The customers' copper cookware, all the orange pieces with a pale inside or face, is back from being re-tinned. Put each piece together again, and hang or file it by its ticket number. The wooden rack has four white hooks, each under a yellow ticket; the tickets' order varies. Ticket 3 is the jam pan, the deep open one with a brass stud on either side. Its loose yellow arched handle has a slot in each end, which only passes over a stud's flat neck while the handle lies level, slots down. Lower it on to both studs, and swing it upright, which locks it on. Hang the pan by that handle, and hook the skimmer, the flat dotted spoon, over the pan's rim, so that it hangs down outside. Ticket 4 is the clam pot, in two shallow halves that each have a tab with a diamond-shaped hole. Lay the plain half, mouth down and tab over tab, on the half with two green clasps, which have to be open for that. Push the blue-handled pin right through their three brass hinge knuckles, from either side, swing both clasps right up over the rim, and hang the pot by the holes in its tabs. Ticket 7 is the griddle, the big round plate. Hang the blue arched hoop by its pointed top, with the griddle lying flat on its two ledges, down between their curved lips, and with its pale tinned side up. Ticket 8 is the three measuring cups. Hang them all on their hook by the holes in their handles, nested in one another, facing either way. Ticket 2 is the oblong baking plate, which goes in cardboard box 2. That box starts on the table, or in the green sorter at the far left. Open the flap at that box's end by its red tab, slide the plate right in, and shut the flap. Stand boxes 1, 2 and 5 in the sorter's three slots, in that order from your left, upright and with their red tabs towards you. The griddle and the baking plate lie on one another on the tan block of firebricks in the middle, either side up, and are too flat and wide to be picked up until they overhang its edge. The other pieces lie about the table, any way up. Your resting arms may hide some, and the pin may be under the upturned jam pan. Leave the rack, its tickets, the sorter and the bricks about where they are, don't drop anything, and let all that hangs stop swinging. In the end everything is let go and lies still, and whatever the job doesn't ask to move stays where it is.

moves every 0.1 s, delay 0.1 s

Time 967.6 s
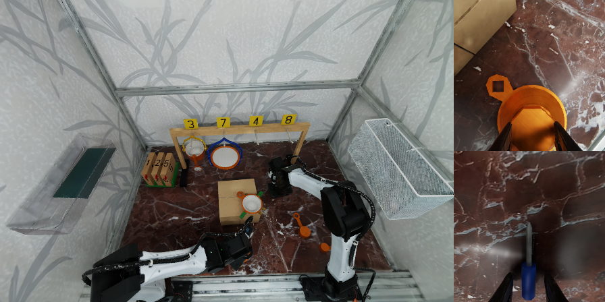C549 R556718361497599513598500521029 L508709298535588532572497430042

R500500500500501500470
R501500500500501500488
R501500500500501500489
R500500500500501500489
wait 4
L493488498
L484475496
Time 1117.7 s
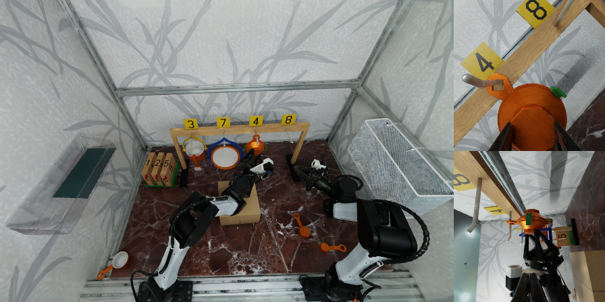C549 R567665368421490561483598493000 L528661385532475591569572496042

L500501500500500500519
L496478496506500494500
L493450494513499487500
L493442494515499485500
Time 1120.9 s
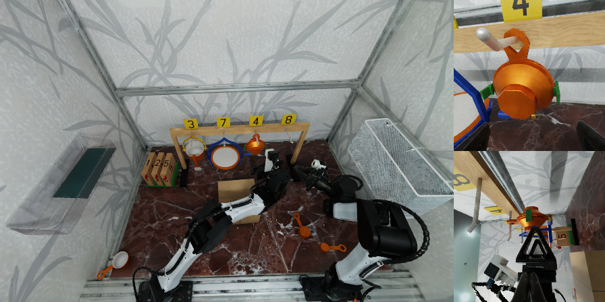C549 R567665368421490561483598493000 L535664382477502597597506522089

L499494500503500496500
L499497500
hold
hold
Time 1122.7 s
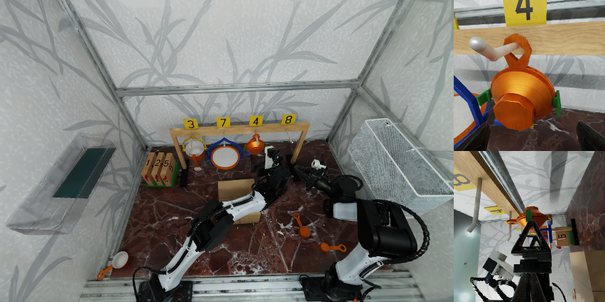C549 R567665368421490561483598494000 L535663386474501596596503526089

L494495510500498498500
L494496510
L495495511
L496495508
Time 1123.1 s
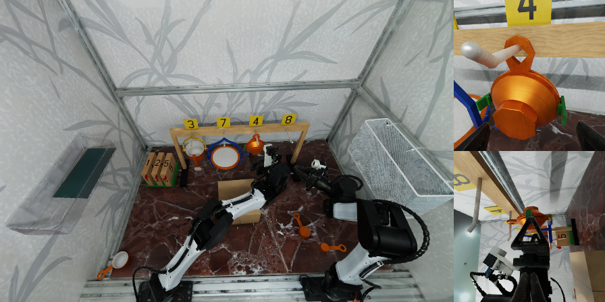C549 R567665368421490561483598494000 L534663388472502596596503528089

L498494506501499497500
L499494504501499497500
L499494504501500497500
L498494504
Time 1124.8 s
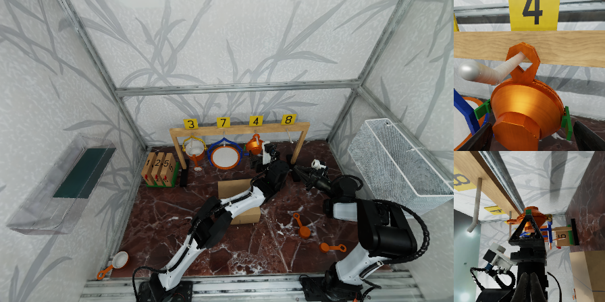C549 R567665368421490561483598494000 L533661389471501596596500529080

L500501499500500501493
L500501499500500501493
L500502499500500501493
L500502499499499501493
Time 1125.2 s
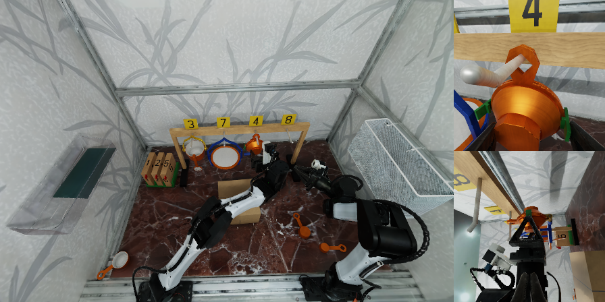C549 R567665368421490561483598494000 L533661389472501596596500528072

L500502500499499500493
L500503500499499500495
L500503500499500501506
L501503500
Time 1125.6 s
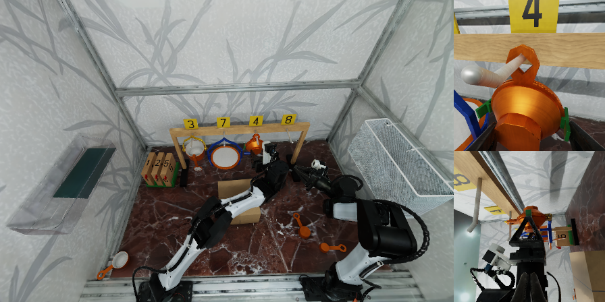C549 R567665368421490561483598494000 L533661389472501596596500528071

L501502500
L501502500
L500502500
L501502500
L500502500
L500502500
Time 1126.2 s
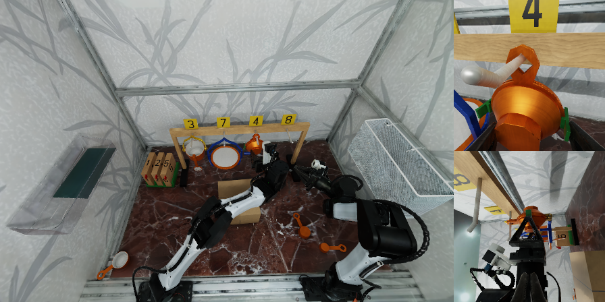C549 R567665368421490561483598494000 L533661389471501596596500529071

L500502500
L500502500
L500502500
L500502500
L500502500
L500502500
L501499498
L502495497
L502495493
L501495490
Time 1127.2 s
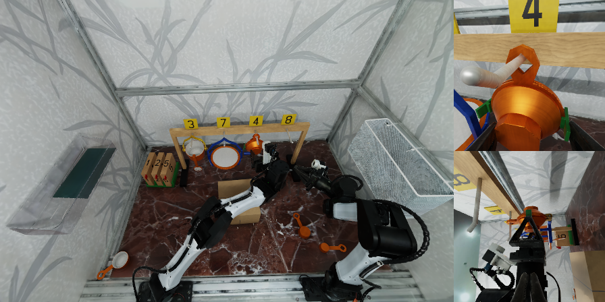C549 R567665368421490561483598494000 L533661389471501596596501529071

L501496486
L501496483
L501496484
L502497484
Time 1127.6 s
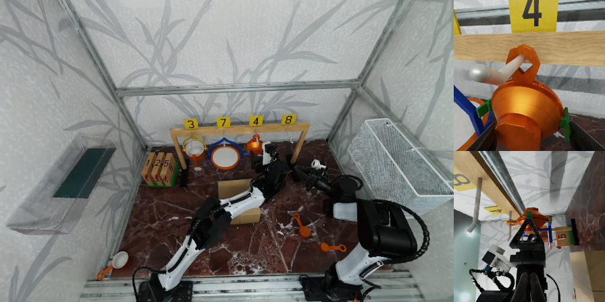C549 R567665368421490561483598494000 L533661388472502596596502528071

L502497483
L502497482
L502499482
L501501483
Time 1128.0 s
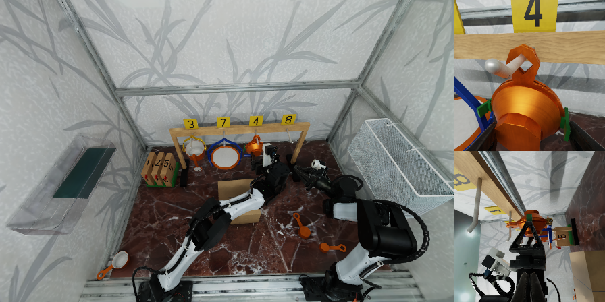C549 R567665368421490561483598494000 L533661386472502596596502528071

L501502486
L501502487
L501502489
L501502490
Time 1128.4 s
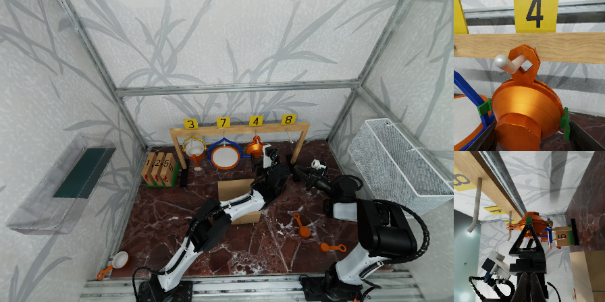C549 R567665368421490561483598494000 L533661385473501596596501527071

L501502490
L501502490
L501501491
L500501493
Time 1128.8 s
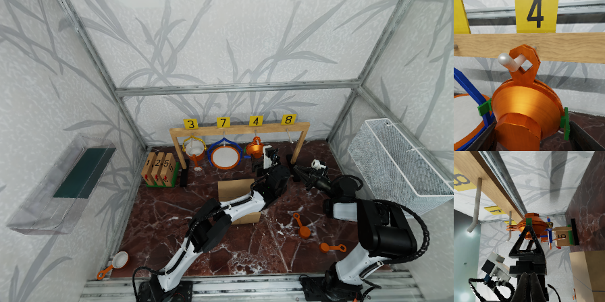C549 R567665368421490561483598494000 L533661383472501596596501528071

L500501497
hold
hold
hold
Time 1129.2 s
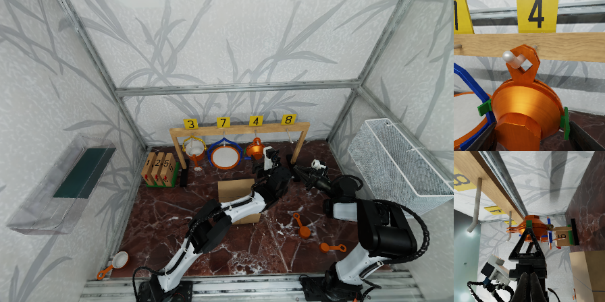C549 R567665368421490561483598494000 L533661382471501596596501529071

L500501496500500500508
L500500493
L500501492
L500503494
L499503500
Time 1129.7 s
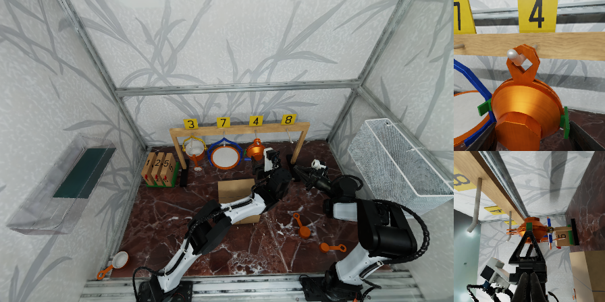C549 R567665368421490561483598494000 L533661380472501596596501528071

L498504505
L498504505
L498504508
L498504510
L498504510
L498504510
L498503510
L498503510
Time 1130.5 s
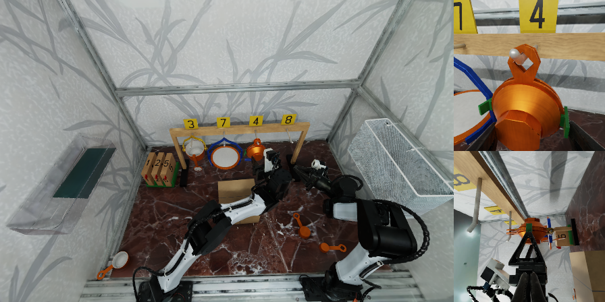C549 R567665368421490561483598494000 L533661380472501596596501528071

L500503508
L500503506
L501502504
L501501503
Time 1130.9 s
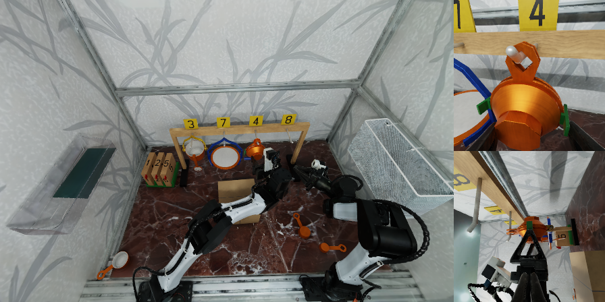C549 R567665368421490561483598494000 L533662381471501596596501529071

L500501503
hold
hold
hold
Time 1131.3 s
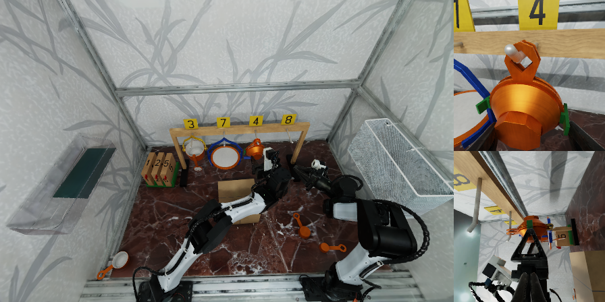C549 R567665368421490561483598494000 L533662382471501596596501529071

hold
hold
L501500500500500500514
L501500500500500500511
L500497499500500499505
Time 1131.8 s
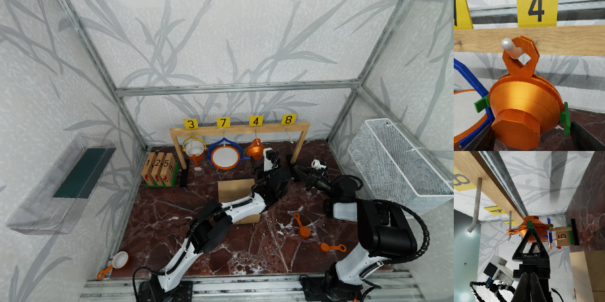C549 R567665368421490561483598494000 L534665382471502596596504529082

L498487498502500497500
L498482498503500496500
L498482498503499496500
L500480491503500496500
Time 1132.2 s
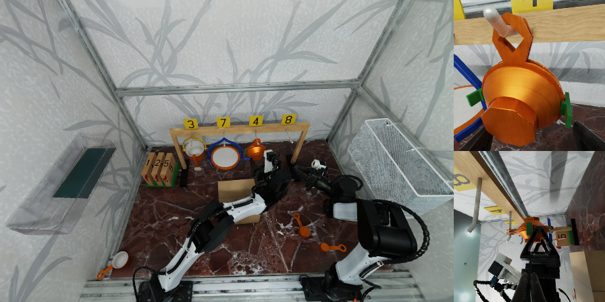C549 R567665368421490561483598494000 L534667382471503596596505528082

L502478485503501496500
L501478486503501496500
L499480486503507497480
L495483488503513498480
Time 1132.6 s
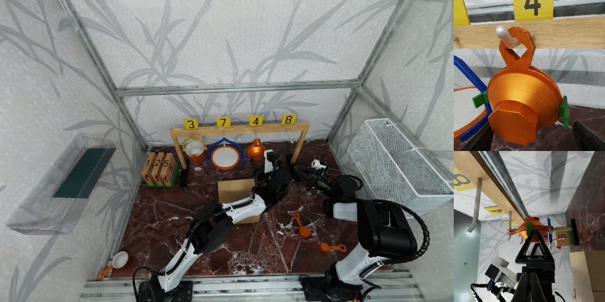C549 R567665368421490561483598494000 L534664380473502596596503527072

L493488491502514499489
L495490493503512499494
L495491497503509498494
L493493497503508498494
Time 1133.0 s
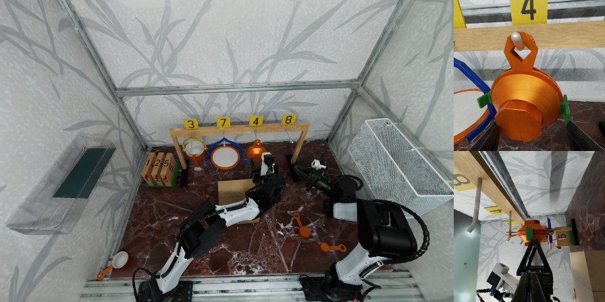C549 R567665368421490561483598494000 L532664377487502599599504513068

L493494497502505498504
L493494496502505498500
L492495496502505498500
L493495497502504499500
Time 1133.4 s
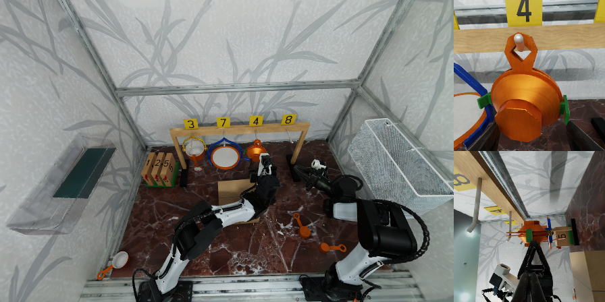C549 R567665368421490561483598494000 L532663376496501600600503504068

L493496498
L494496499
L494496499
L494496499
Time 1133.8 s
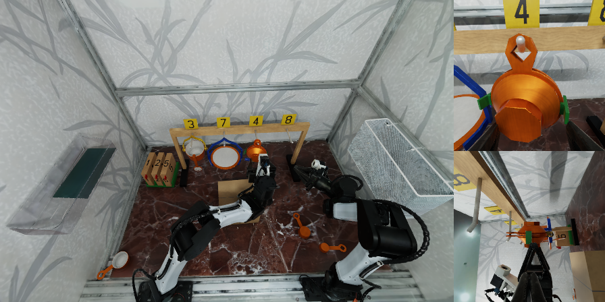C549 R567665368421490561483598494000 L532663376499501600600502501068

L494496499
L494496499
L494496499
L495497500500497498500
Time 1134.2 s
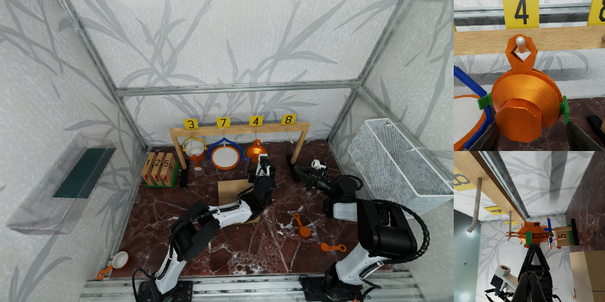C549 R567665368421490561483598494000 L531663376499500600600504501068

L495497500500497498500
L495497500500497498500
L495497500500497498500
L495497500500497498500
L496497500500497498500
L496497500500497498500
L496497501501497498500
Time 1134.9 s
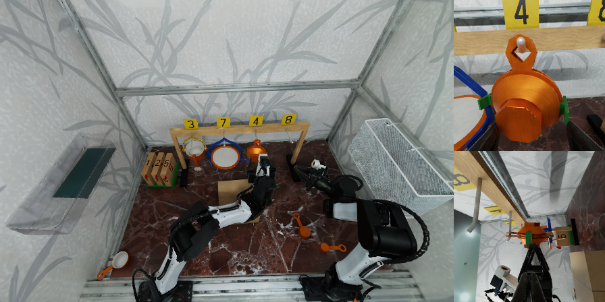C549 R567665368421490561483598494000 L531663375499501600600504501068

L496498501501497498500
L496498501
L496498501
L496498502
L496498502
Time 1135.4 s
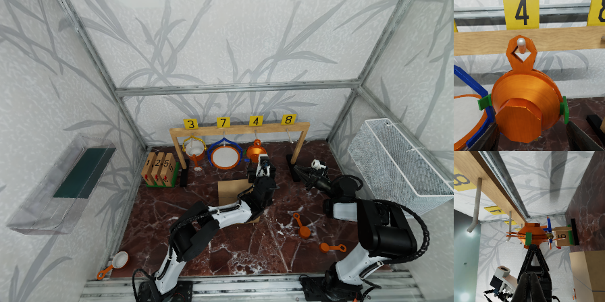C549 R567665368421490561483598494000 L531662375499501600600503501068

L496498502
L496498502
L496499502501498499522
L497499502500499499522
L503500502500503501514
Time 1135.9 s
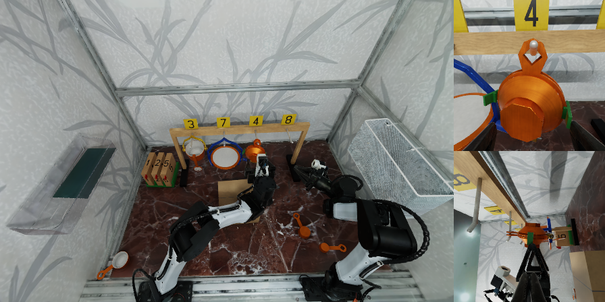C549 R567665368421490561483598494000 L526661376488499599599498512089

L517503499499510504500
L524503496499513505500
L524503496499512506500
L521503498499511505500
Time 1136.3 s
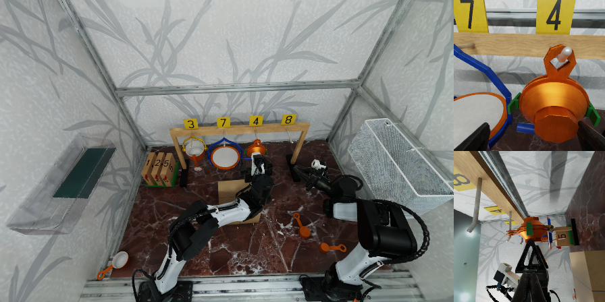C549 R567665368421490561483598494000 L525661377487499599599498513089

L519503498499510505500
L515503499499509504500
L511503500499506503500
L506503500499504502500
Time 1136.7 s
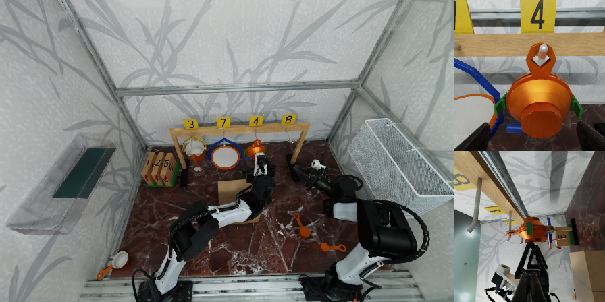C549 R567665368421490561483598494000 L528661376494499600600501506089

L503502500
hold
hold
hold
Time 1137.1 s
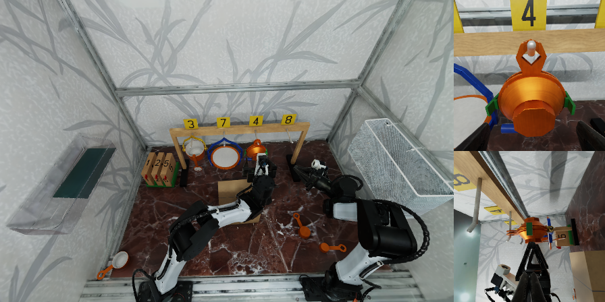C549 R567665368421490561483598494000 L530662376497500600600502503089

hold
L500499502502498499468
L501499505503496499468
L501498507503496499483
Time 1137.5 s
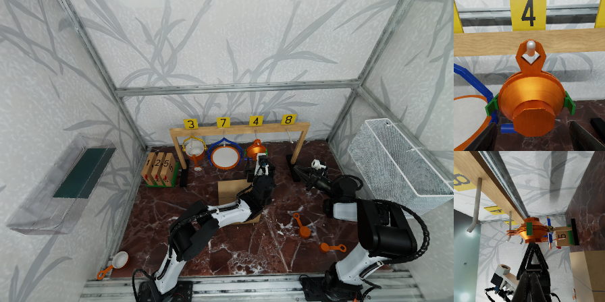C549 R567665368421490561483598494000 L530661376497499600600502503058

L501503508503497499500
L500511506501498500460
L499515505500498501460
L500514504499498501460
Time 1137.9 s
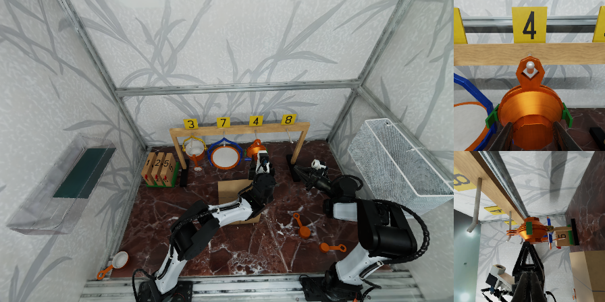C549 R567665368421490561483598494000 L530658377495496600600500505041

L500514504499498501460
L499514504499498501460
L499514504
L500513502498499503490
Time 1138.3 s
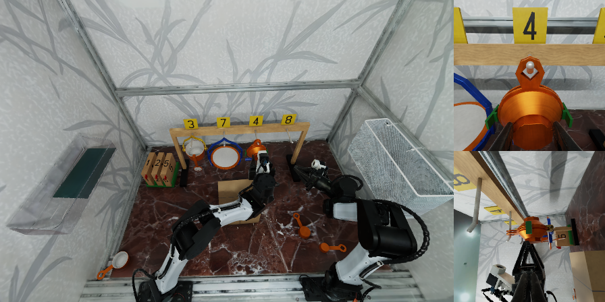C549 R567665368421490561483598494000 L531658378495495600600498505041

L500513502498499503490
L500513502497499504490
L500512501497500504490
L500512501497500504490
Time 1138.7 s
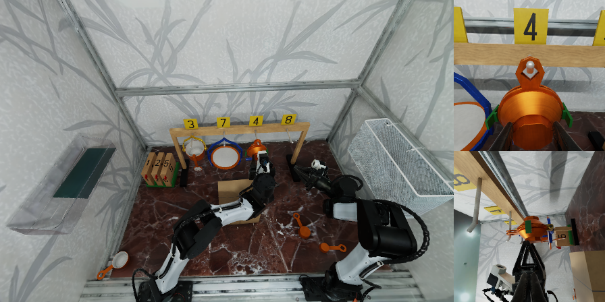C549 R567665368421490561483598494000 L531658378494494600600497506041

L500512501497500504490
L499511501497500504490
L499511501497500504490
L499511501497500504490
L499511501497500504490
L499510501497500504490
L499511501497500504490
L499510500497499504490
L499510501497499504490
L499510500497500504490
L500510500497500504490
L500510500497500503490
L499511502497500504490
L500511504497500504490
L500511506497500503490
L499512508497499504490
L499511507498499503490
L499511506498500503490
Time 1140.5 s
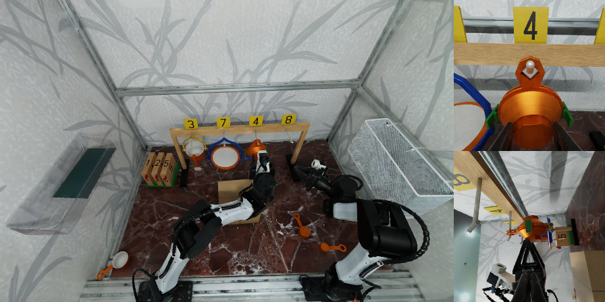C549 R567665368421490561483598494000 L531659379494495600600498506041

L499511505498500503490
L499510505498500503490
L500510505498500503490
L500510505498500503490
